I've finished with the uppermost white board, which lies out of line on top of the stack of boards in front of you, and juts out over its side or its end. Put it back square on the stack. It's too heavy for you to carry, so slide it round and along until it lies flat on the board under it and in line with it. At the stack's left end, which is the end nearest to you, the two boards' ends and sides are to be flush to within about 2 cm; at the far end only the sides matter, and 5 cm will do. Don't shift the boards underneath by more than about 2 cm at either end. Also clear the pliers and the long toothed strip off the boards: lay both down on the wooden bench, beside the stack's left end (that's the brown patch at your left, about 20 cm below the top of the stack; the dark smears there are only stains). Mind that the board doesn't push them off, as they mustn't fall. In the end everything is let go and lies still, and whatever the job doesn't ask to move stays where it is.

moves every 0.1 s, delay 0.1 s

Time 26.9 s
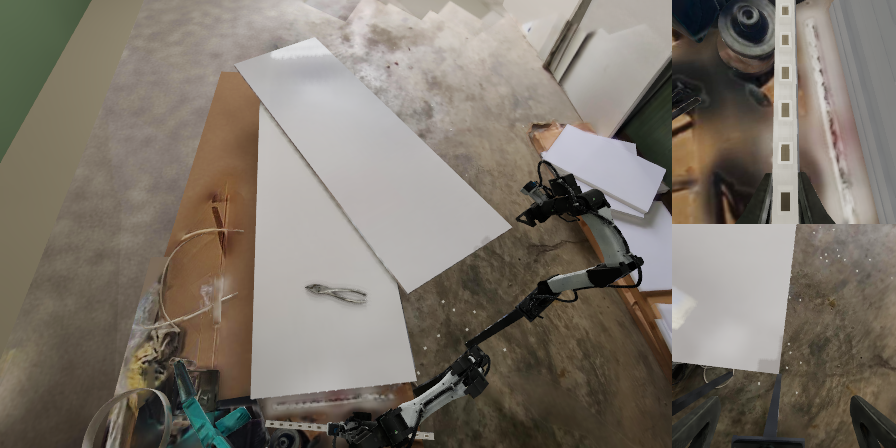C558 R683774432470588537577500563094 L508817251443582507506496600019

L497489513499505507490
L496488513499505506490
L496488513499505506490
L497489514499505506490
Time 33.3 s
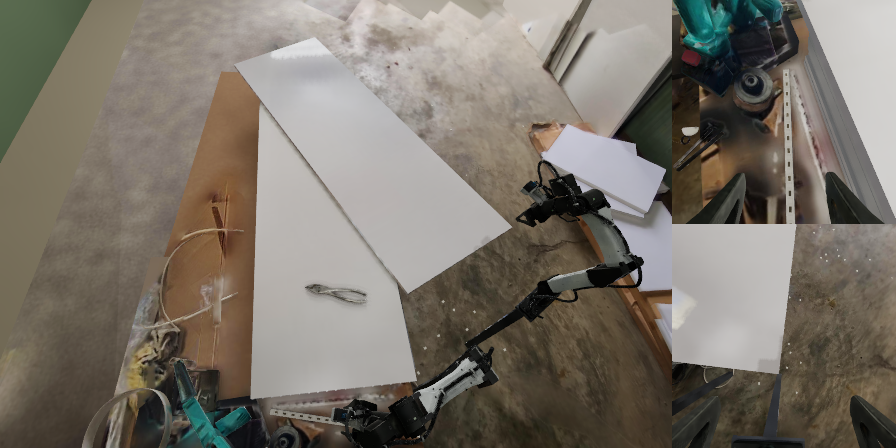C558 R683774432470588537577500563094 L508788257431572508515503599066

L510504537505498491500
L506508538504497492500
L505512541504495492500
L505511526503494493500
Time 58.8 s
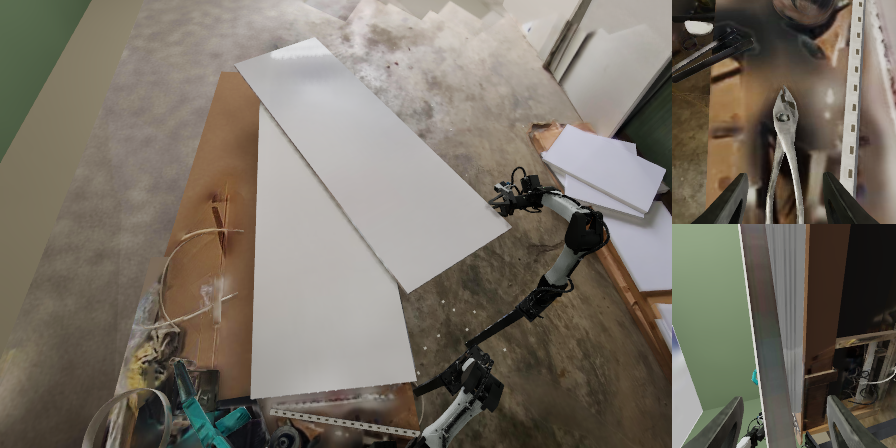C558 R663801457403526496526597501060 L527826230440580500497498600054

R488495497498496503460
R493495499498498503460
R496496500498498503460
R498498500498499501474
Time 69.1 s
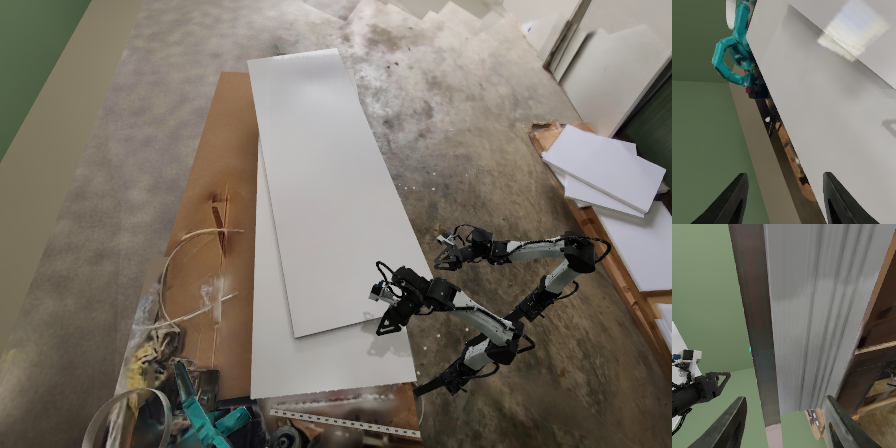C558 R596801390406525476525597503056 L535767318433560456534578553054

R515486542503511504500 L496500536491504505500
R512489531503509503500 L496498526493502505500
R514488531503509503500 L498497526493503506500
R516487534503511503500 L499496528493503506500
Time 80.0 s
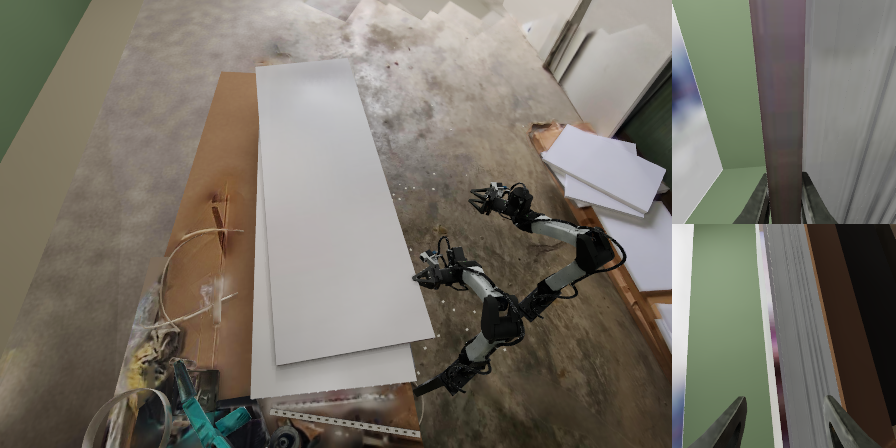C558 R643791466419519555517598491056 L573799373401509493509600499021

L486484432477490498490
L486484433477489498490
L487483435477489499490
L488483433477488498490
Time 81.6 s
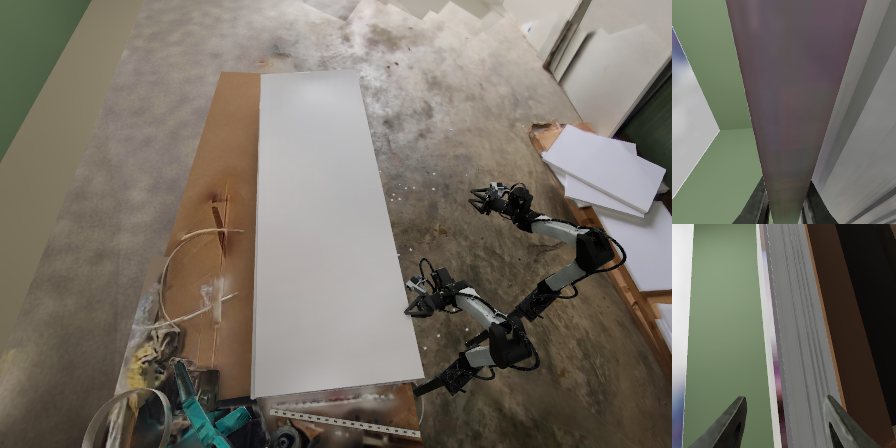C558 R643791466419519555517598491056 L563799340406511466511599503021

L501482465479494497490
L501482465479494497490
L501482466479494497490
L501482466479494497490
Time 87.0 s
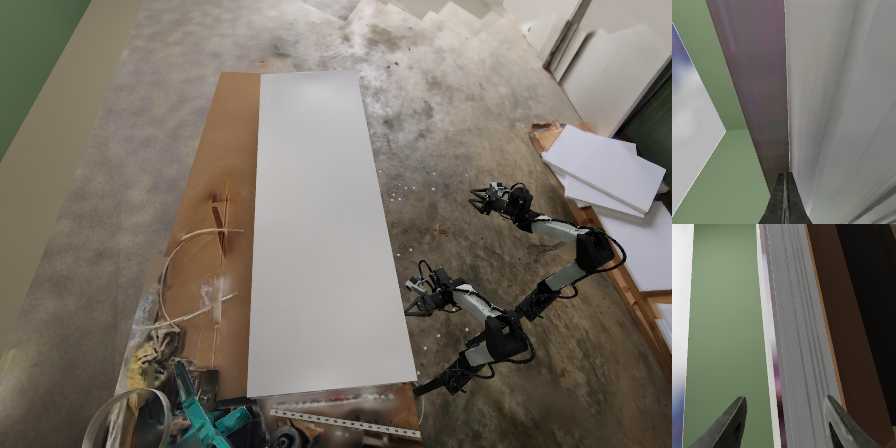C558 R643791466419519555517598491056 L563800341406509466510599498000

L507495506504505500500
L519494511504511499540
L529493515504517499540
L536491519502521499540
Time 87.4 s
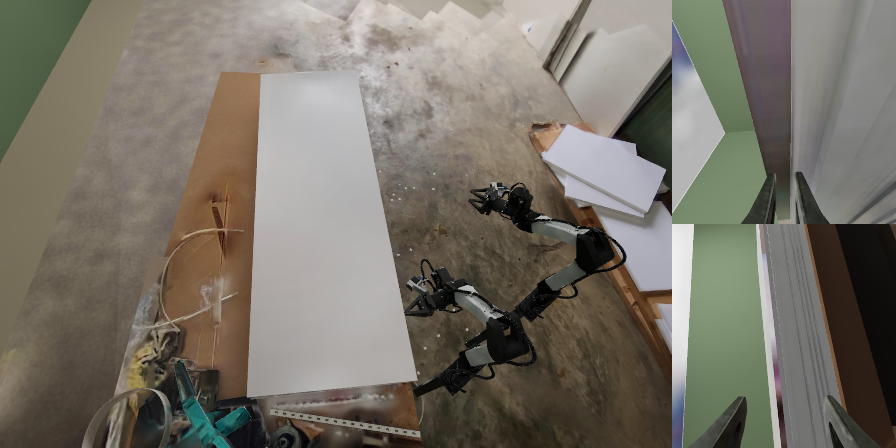C558 R643791466419519555517598491056 L563800342406509468510600499014

L534492516501519498540
L525493512500514498540
L521494507498512498529
L519493504499511498513
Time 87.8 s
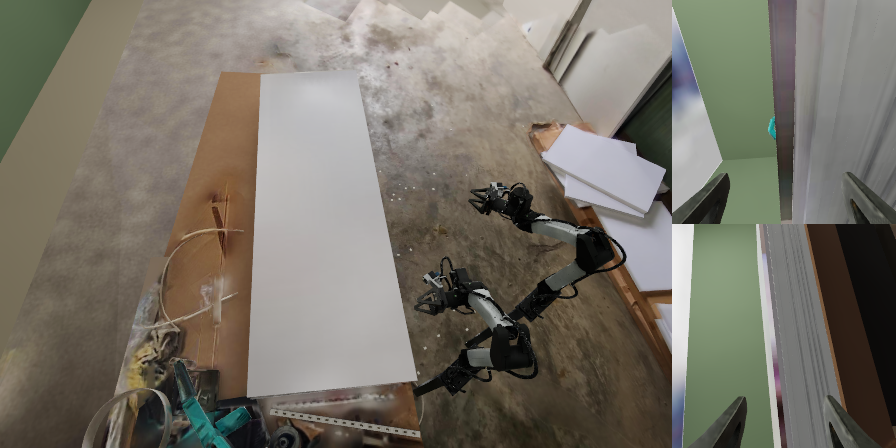C558 R643791466419519555517598491056 L574797349401509489509600500085

L518492503499510498505
L516494502498509498500
L513496501496508498500
L510497499498506498500
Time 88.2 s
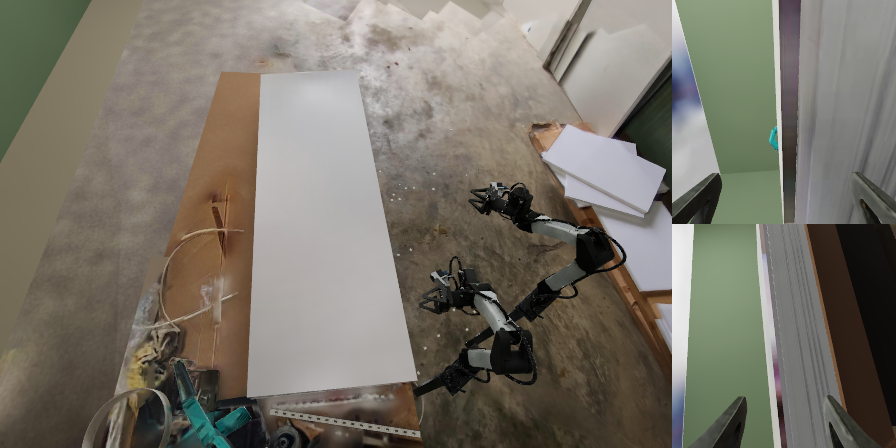C558 R643791466419519555517598491056 L578796351400509498509600500093

L509496498498505498500
L510497500498506498500
L511497501497506498500
L511496500498506498500
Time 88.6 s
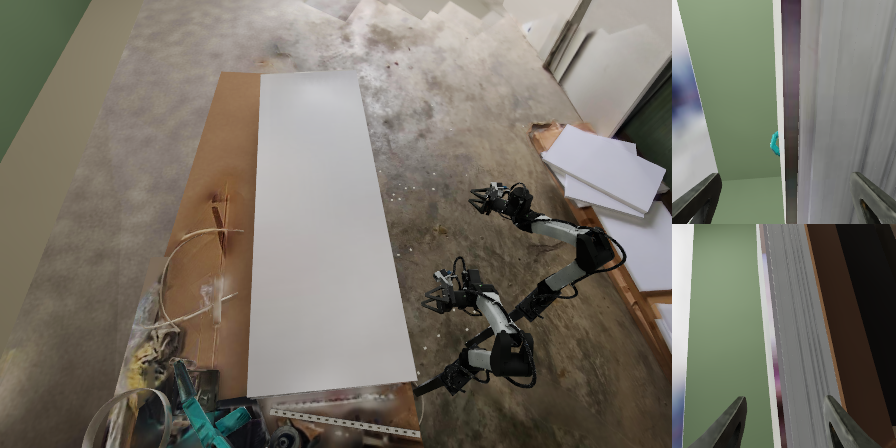C558 R643791466419519555517598491056 L581795353400509502509600499093

L508496498498505498500
L506496498499504498500
L504496497499503498500
L504498498499502498500
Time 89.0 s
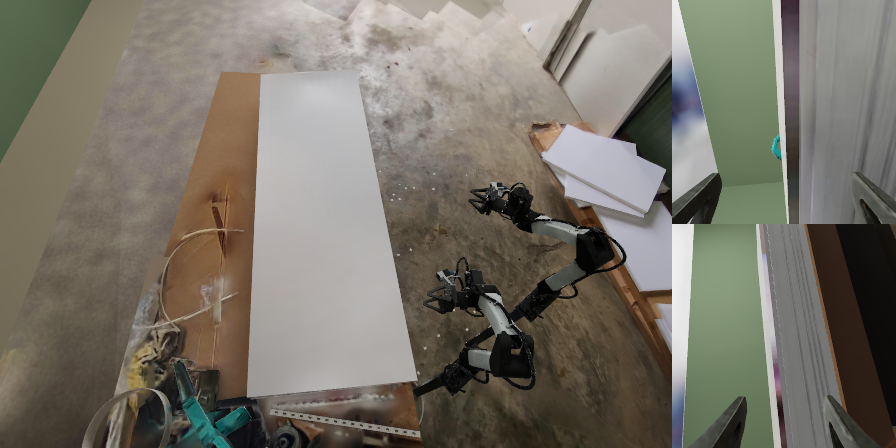C558 R643791466419519555517598491056 L582794353401509505509600498093

L504499499
L504500499
L504500499499502498500
L504499500499503498500
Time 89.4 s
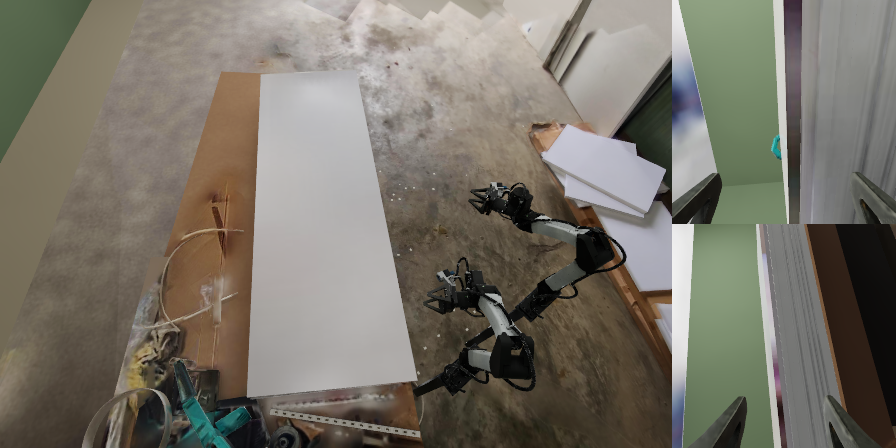C558 R643791466419519555517598491056 L582794353401509505509600499093

L504500500498503498500
L504500500499503498500
L504500499
L504499499
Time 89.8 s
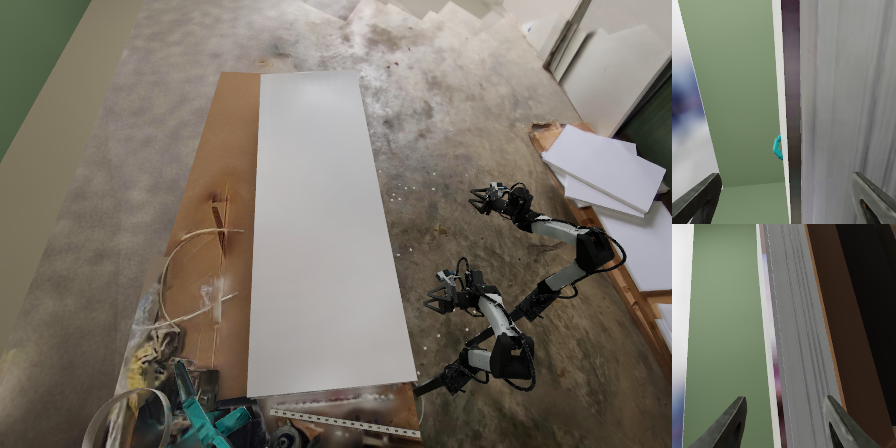C558 R643791466419519555517598491056 L582794353401509505509600497093

L504499499
L504499499
L504500499
L504500499
L504500499
L504500499
L504500499
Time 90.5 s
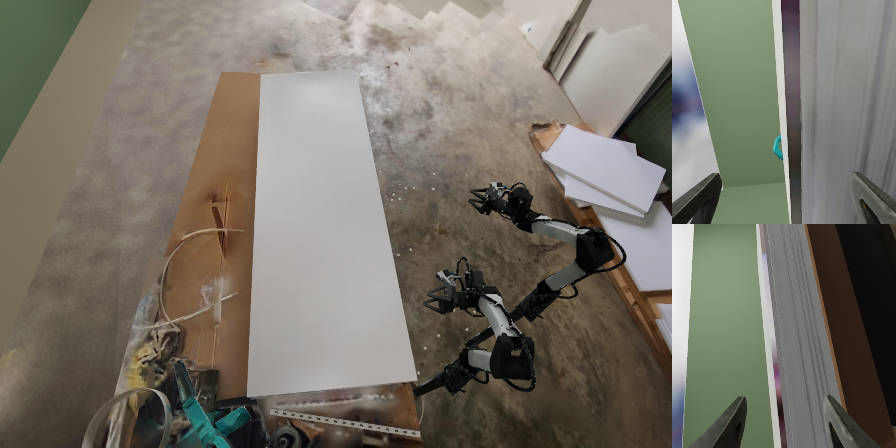C558 R643791466419519555517598491056 L582794353401509505509600497093

L504500499
L502500499
hold
hold
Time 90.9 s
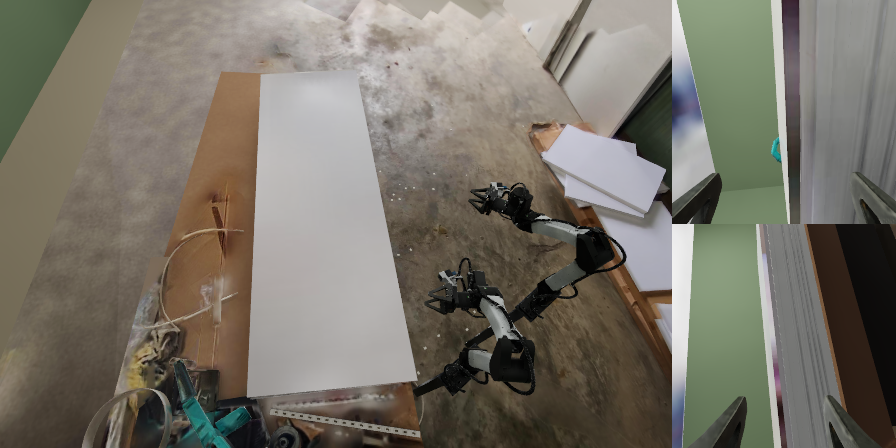C558 R643791466419519555517598491056 L583794353401510507510599498093

hold
hold
hold
hold
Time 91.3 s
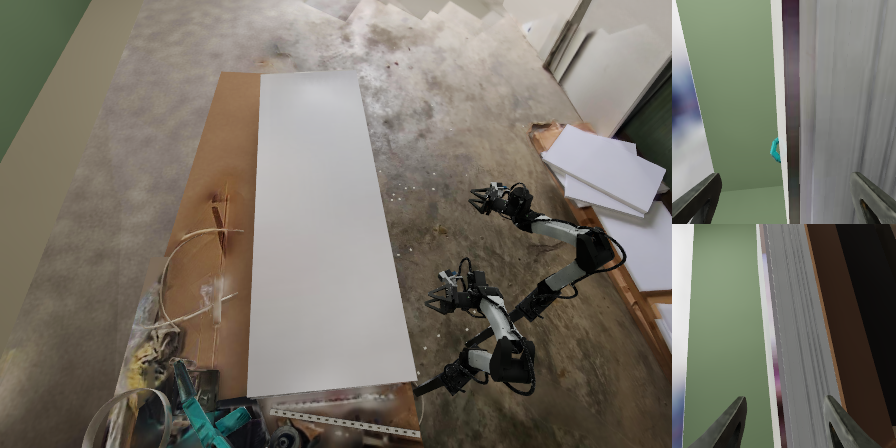C558 R643791466419519555517598491056 L583794353401511508510599498093

hold
hold
hold
hold
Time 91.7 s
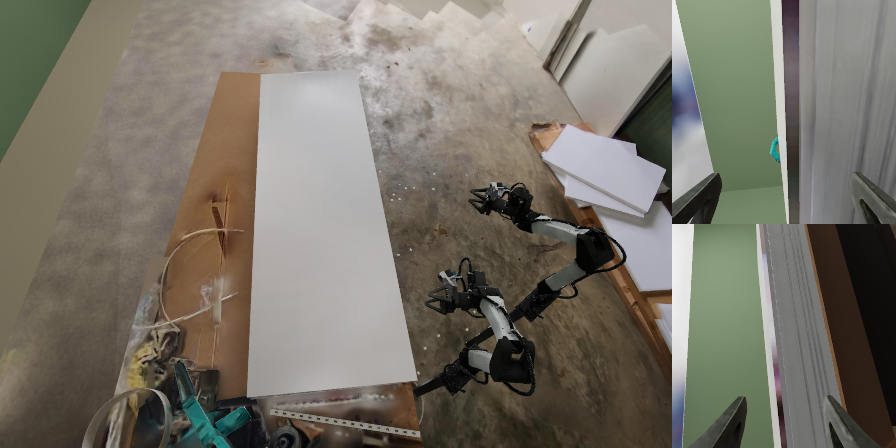C558 R643791466419519555517598491056 L583794353401511508511599498093

hold
hold
hold
hold
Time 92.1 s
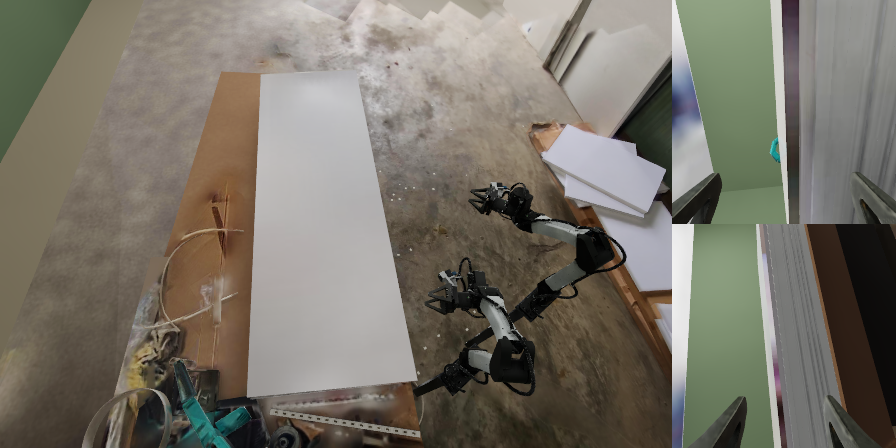C558 R643791466419519555517598491056 L583794353401511508511599498093

done
